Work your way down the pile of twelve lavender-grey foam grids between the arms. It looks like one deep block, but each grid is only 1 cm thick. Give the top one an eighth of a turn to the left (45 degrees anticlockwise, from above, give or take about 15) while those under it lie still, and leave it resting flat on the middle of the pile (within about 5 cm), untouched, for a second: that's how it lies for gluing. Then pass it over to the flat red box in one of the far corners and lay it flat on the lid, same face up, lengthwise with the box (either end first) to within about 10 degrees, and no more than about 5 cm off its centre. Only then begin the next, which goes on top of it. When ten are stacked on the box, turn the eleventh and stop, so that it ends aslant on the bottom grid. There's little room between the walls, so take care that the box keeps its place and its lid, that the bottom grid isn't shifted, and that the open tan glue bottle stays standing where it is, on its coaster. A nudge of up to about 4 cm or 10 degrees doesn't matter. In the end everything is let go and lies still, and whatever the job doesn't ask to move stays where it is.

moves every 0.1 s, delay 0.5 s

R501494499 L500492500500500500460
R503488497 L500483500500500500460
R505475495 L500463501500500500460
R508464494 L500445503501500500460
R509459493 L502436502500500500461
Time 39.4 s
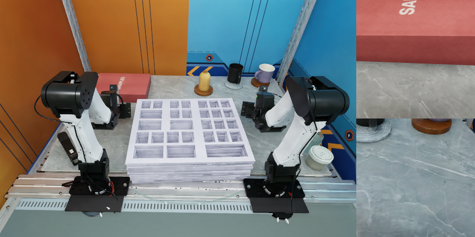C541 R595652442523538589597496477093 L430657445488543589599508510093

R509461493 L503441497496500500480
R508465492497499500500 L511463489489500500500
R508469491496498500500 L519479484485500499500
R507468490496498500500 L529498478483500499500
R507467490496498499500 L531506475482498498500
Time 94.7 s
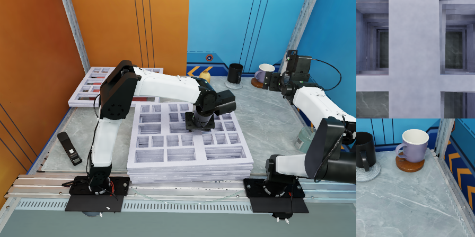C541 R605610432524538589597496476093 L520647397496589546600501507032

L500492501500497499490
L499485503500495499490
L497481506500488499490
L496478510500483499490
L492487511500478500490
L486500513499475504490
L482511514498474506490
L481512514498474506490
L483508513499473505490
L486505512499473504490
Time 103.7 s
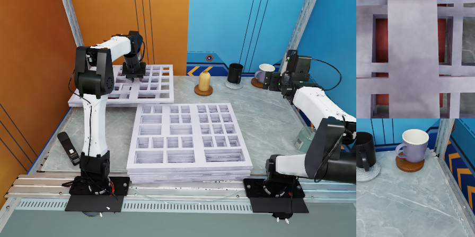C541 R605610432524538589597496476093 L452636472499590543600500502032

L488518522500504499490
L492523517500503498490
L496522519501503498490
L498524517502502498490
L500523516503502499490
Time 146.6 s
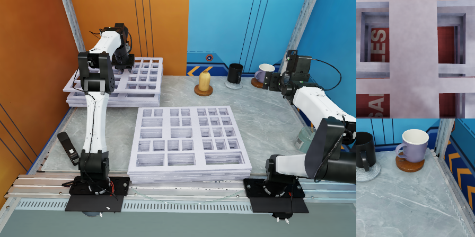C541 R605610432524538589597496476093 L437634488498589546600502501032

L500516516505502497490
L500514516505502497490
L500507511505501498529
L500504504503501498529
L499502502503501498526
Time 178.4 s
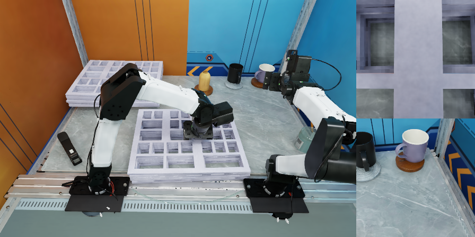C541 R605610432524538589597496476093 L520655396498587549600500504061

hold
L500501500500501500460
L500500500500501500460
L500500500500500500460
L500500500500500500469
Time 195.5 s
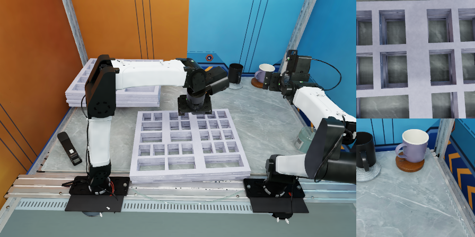C541 R605610432524538589597496476093 L518632402505587549600493502070

L498532501503497505500
L496530501502497506500
L495528501502498507500
L494526501502498507500
L492525500502498508500
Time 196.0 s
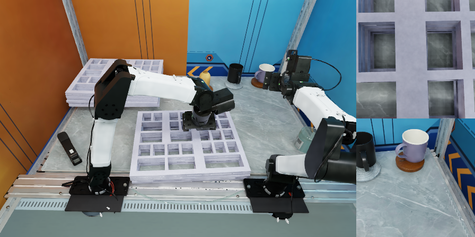C541 R605610432524538589597496476093 L521645397502588548600495504070

L492525500502498508490
L492526500501498508490
L491525500501498508494
L490522500501499508500
L490519500501499508500
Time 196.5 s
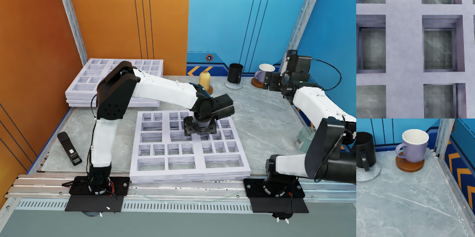C541 R605610432524538589597496476093 L523651397504587549600493505070

L490517500501499508500
L490516500501498508500
L490516500501498509500
L490515499501499508500
L492509499501499506500
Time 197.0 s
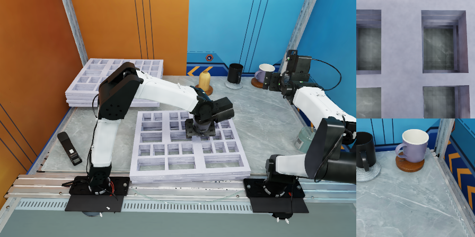C541 R605610432524538589597496476093 L523653397504587549600493505061

L494502499501499503500
L497499500
L498500500
hold
hold
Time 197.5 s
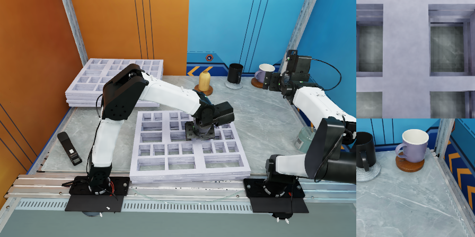C541 R605610432524538589597496476093 L522657397499587550600497506061

hold
hold
L501500499499501500460
L500500500499501500460
L501500499499501500460
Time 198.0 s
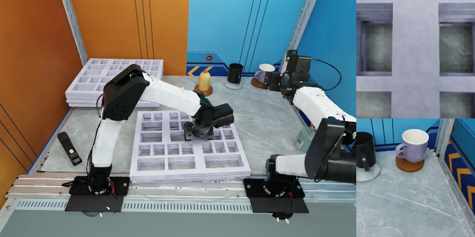C541 R605610432524538589597496476093 L521658397497586551600499507061

L500500499499501500469
L500500499499500500469
L501500499499500500469
hold
hold
hold
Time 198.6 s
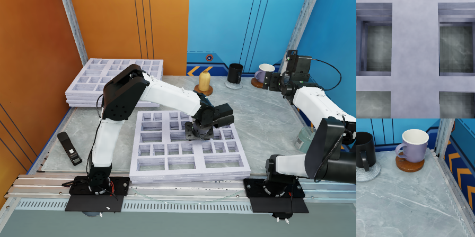C541 R605610432524538589597496476093 L521658397497586551600499507032

hold
L500492501500498500490
L499484502500495500490
L497480505500488500490
L495479509500482499490
L491487511501477500490
L485494512501475501490
L482498513501473502490
L481498514501473501490
L484496513502473500490
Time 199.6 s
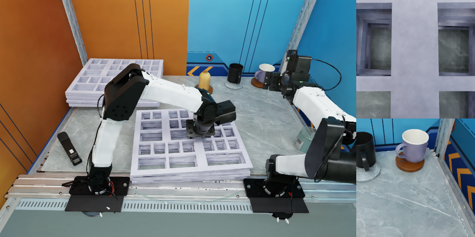C541 R605610432524538589597496476093 L522653397495587549599499511032

L485496512502473500490
L486499509501473501490
L486502508501473501490
L485508506500477502490
L486510504500482502490
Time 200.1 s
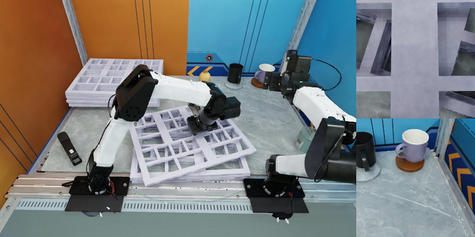C541 R605610432524538589597496476093 L520652401481587545592500538032

L489508502501487501490
L492506502501492501490
L494505502501495500490
L494506502501496501490
L494506502500497501529
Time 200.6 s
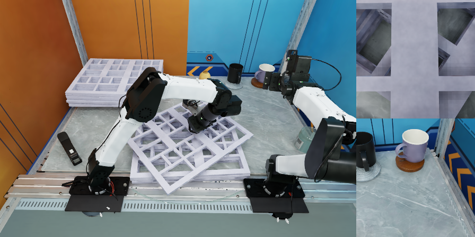C541 R605610432524538589597496476093 L519653404470587539579499561032

L494505503500497501529
L494505503500498501526
L494505503
L494505503
L496503503
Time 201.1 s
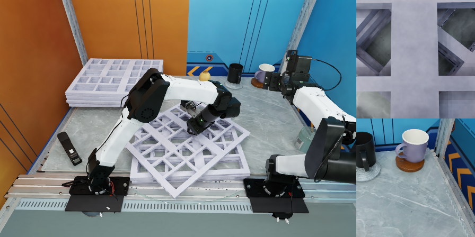C541 R605610432524538589597496476093 L517656404467587537573499568033

L499501502
L503502501
L506503500500502500500
L507503500
L508501500
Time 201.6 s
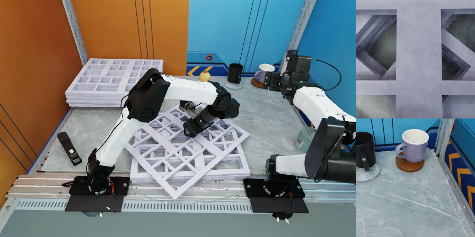C541 R605610432524538589597496476093 L516657405465586536572500569060

L507498500
L507496500
L507496500501502499500
L507496500501502499500
L506497500
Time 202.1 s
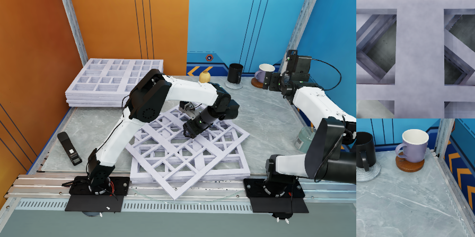C541 R605610432524538589597496476093 L516659405464586536572501570060

L502498500
hold
hold
hold
L500499499500501500460
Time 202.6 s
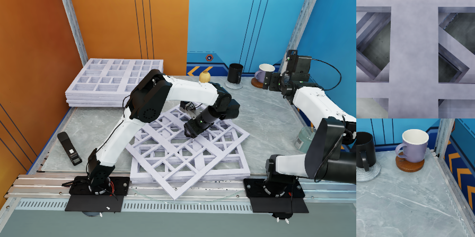C541 R605610432524538589597496476093 L517658405465586536572500570060

L500499500500501500460
L499499500500501500460
L499499500501500500469
L499499500501500500469
L499499500501500500469
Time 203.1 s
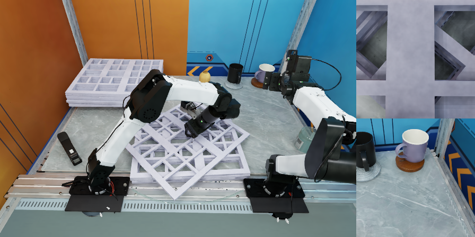C541 R605610432524538589597496476093 L517658405466587536572500569051

L499491500
L499482500500499500490
L500462499500503500490
L501443498500507500490
L498432499500513501490
L493426500500517502490
L485434509500517502490
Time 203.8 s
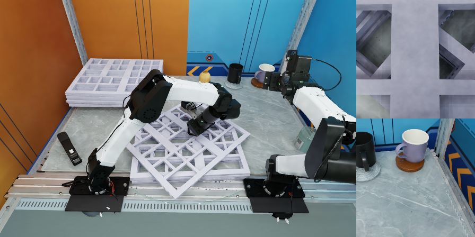C541 R605610432524538589597496476093 L517658405466586537573500568032

L480444518500515502490
L473463527499512504490
L470476537500508504490
L470484541500506502490
L473488541501506500490
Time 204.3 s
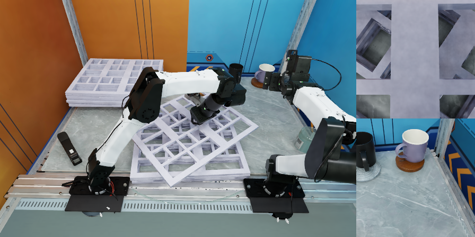C541 R605610432524538589597496476093 L521641406473587541580497559032

L477488540502507498490
L480488541503507497490
L481487541503507496490
L481487541503508495490
L480487541503509495490
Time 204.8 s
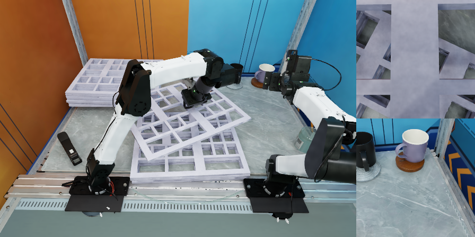C541 R605610432524538589597496476093 L513632415473587542587502550032

L480487539503509495490
L481487539503510494490
L481488538503510494490
L481488538503511494490
L481487538504511494490
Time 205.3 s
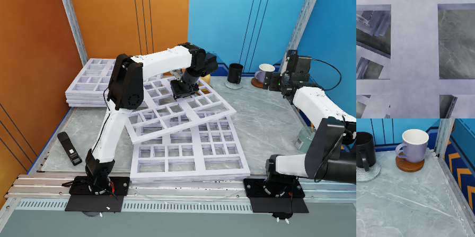C541 R605610432524538589597496476093 L502632431474587543590505544032

L481486537504511493490
L480485537504511493490
L479484537505511493490
L479483537505511493490
L478483537505511494490
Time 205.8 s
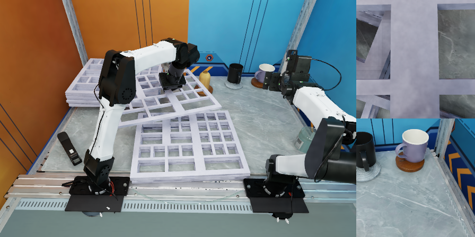C541 R605610432524538589597496476093 L491633444477587543593507537032

L478483537505512494490
L479483538506512494490
L479483540507512493490
L479485541507512493490
L478488541506511494490
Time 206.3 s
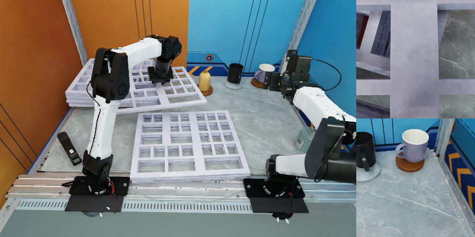C541 R605610432524538589597496476093 L478633457483588543596506526032

L477491541506511495490
L477492540506512495490
L476492539506512495490
L474490539506512495490
L473489539506511495490
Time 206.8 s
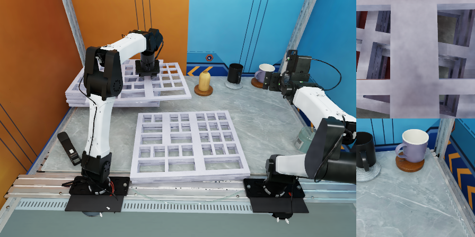C541 R605610432524538589597496476093 L466631466488589544598504517032

L472490536506511496490
L471492534505509496490
L471493532504508496490
L481493525504506496490
L485496520503505496490
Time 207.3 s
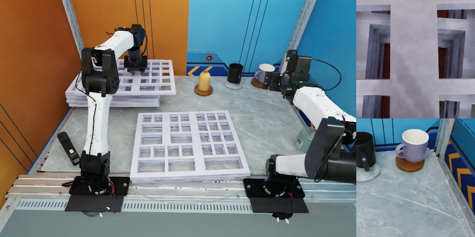C541 R605610432524538589597496476093 L452631479495589546600503506032

L488499516502504497490
L493496516503504496490
L494504512503502496490
L496509507502502496490
L499509508503501496490
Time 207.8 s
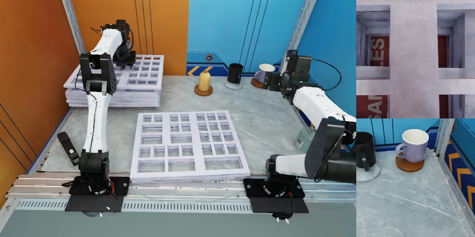C541 R605610432524538589597496476093 L439631489498588548600502501032

L500497510507502497490
L500493508507501498490
L499495507506501498490
L499496507505501498490
L499496504505501498529
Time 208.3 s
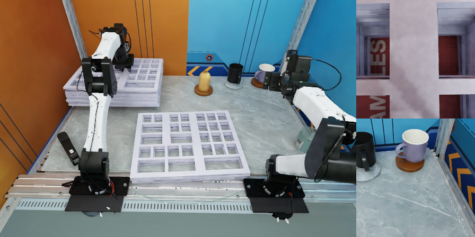C541 R605610432524538589597496476093 L436636492500590544600501498032

L499496501505501498529
L499495501505501498526
L500487504506501498500
L499487503505501498500
L500487504505501498500
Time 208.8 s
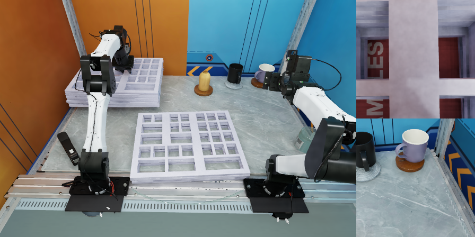C541 R605610432524538589597496476093 L437638492501589546600500498033

L500487504505501498500
L499487504505501498500
L500487504504500498500
L499487504504500498500
L499488504504500498500
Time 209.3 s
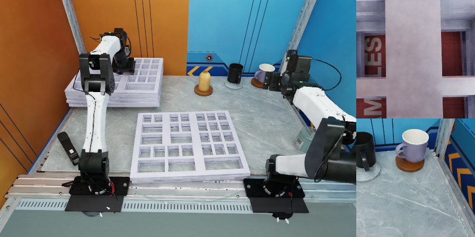C541 R605610432524538589597496476093 L436640491501589546600500497060

L499489504504500498500
L500490504504500499500
L501494504
L502499502
L501503501
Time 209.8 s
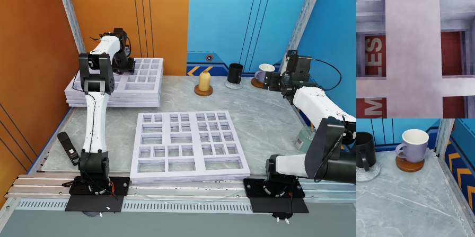C541 R605610432524538589597496476093 L436640491501589546600500497060

L501504500
L501504499
L501504499
L501504499
L501502500
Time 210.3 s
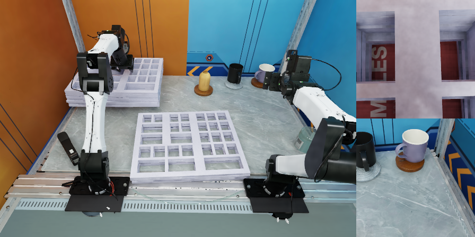C541 R605610432524538589597496476093 L436636492502586550600499497060

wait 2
L501493500
L501484500
L503473497
L505472494
L513494482494499500511
L519514472491499500511
L526525463489498500506
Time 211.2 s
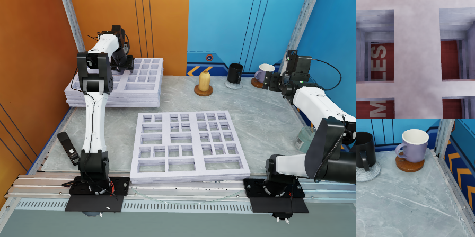C541 R605610432524538589597496476093 L436636492502586550600499497060

L530506466497498500500
L528486473505497500500
L526480476507496500500
L525484477507495500500
L525492476504494500500
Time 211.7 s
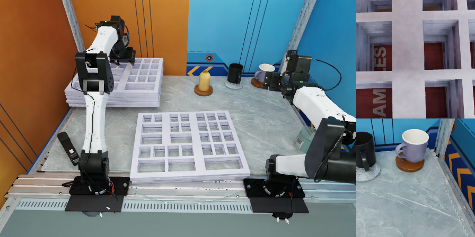C541 R605610432524538589597496476093 L438626490503585552600499497070

L525498473503494501500
L525498473502494501500
L524497472503494501500
L524494473503494500500
L523495472503494500500
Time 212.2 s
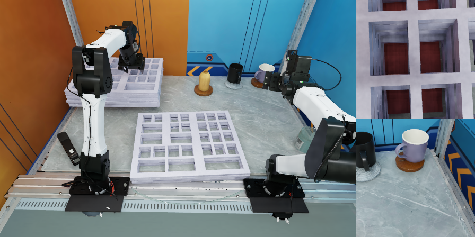C541 R605610432524538589597496476093 L452627473504588548600498495070

L523496472502494500500
L523498471502494501500
L523498471502494501500
L522499470502493501500
L521498470502493501500
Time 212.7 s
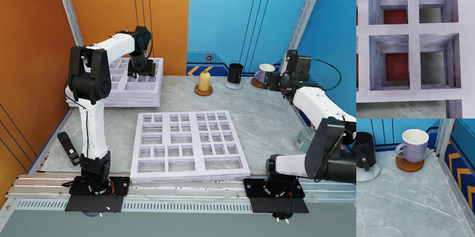C541 R605610432524538589597496476093 L465627460503587549600498497070

L520499470501493501500
L520499469501493502500
L519501467500493503500
L518502465499493503500
L516503465499492503500
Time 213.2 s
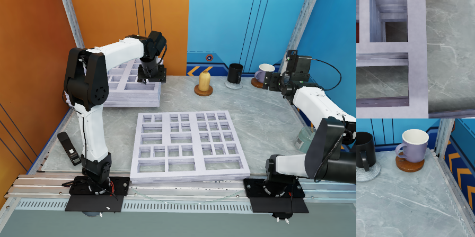C541 R605610432524538589597496476093 L477627448503587550600498497070

L515503466500492503500
L514502466500492504500
L514502466500492504500
L514501467500493504500
L515500468500493504500
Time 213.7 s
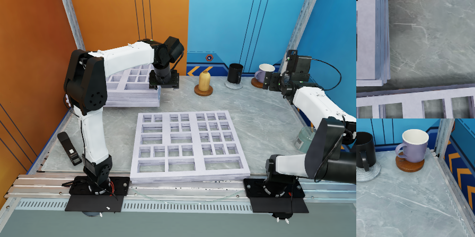C541 R605610432524538589597496476093 L489626437504586551600496498070

L517500470501493504500
L518501471501493504500
L517513473501493505500
L515522475500493506500
L513529478501494506500
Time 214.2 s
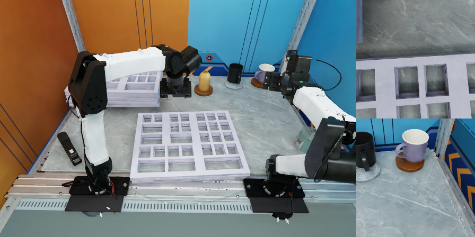C541 R605610432524538589597496476093 L500627423503586551600496500070

L512534480501494506500
L511537480501495506500
L512539481502495506500
L512541483502495505500
L511542485503496505500
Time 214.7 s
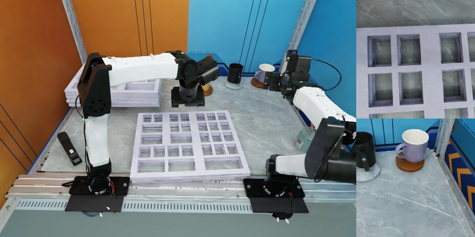C541 R605610432524538589597496476093 L512628408504586551600494501071

L506543491503496505500
L502540496503496504500
L499536500503496504500
L498524502503497504500
L498522502503498504500
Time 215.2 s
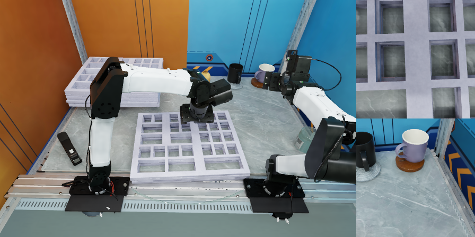C541 R605610432524538589597496476093 L519638399502587549600496503071

L496521502503498505500
L494523502503498506500
L493523502503498507500
L492521502502499507500
L492519501502499506500
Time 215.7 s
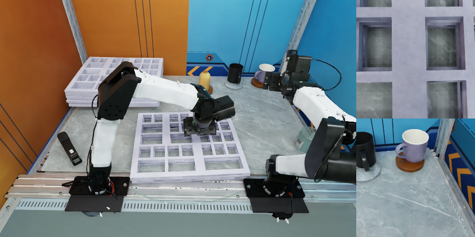C541 R605610432524538589597496476093 L522651396502587549600495505071

L492519501502499506490
L492519501502499507490
L492518501502499507494
L491516501502499507500
L490514501502499507500
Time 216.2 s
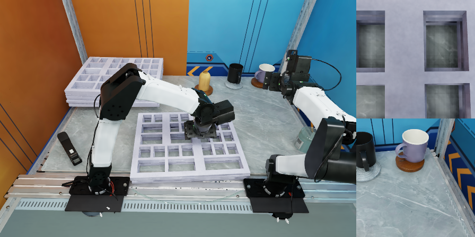C541 R605610432524538589597496476093 L523655396502587550600494505071

L491512501502499507500
L491511501502499507500
L490511501502499508500
L490511501502499508500
L491509500502499507500
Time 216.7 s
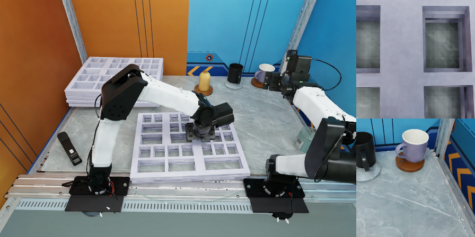C541 R605610432524538589597496476093 L523658396503587550600494505061

L493505500501499505500
L494501500501499503500
L496500500
L498500500
hold
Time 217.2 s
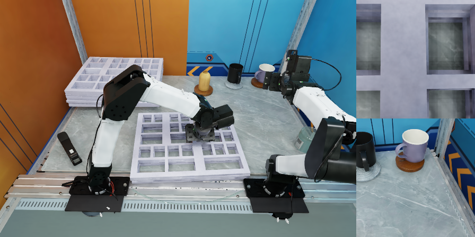C541 R605610432524538589597496476093 L523660397501586551600496505061

hold
hold
hold
L501500500499500500460
L501500500499500500460
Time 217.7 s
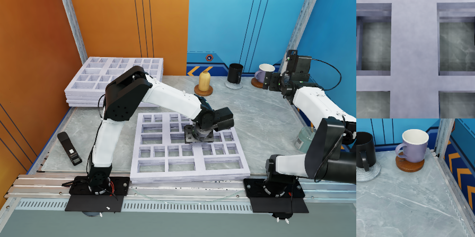C541 R605610432524538589597496476093 L521660397497585552600499506061

L501500500500500499460
L501499500500500499469
L501499500500500499469
L501500500500500499469
hold
